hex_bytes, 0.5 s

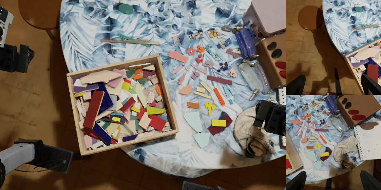R 347 667 110, 10 88 47, 97 1 -23, 92. L -346 657 275, 12 86 50, 97 0 -22, 92. Camera 984, 0 97 23, 100 0 0

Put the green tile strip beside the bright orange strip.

6E45B5885857798679CD7800800800800800800000
